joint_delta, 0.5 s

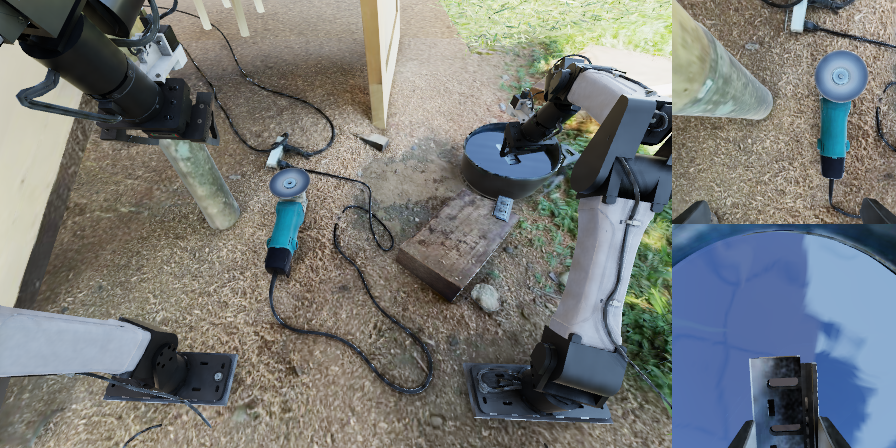R joints -14 141 130 -58 -7 -19, 553 -425 91, 36 4 -93, 10 -99 -1, 36. L joints -16 76 98 -84 -7 -13, 274 255 334, 47 0 -88, -2 -100 -1, 92. Camera -78 4 586, 61 4 -79, 4 -100 -2

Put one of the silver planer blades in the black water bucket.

R501499494499501500490
